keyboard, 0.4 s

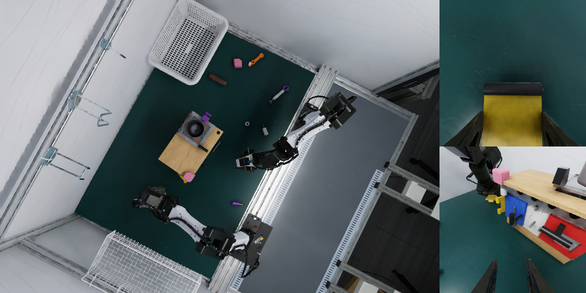R 62 1222 -17, -92 35 -15, -17 -1 99, 36. L -312 1338 -185, -52 85 -2, -6 -1 100, 70. Camera 1378, 0 100 4, 100 0 0

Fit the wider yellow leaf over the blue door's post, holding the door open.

L> d29 r33 w20 k2 e7 l3 x41
